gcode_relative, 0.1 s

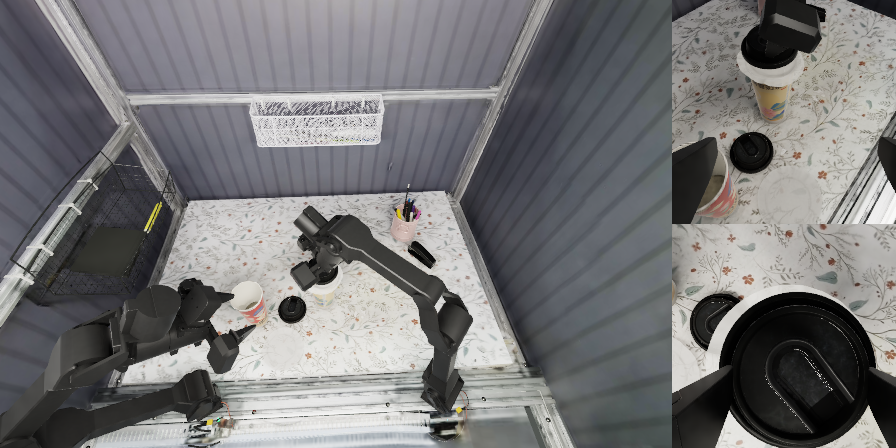R 276 -8 217, 28 22 -94, 63 -78 0, 63. L 111 156 325, 50 -62 -60, -77 -64 1, 84. Camera -129 -42 898, 63 -1 -78, -2 -100 -1

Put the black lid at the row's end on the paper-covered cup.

T1 G91 G1 X-0.3 Y0.2 Z-2.3 A-0.1 B-0.2 C-0.1 S57.5
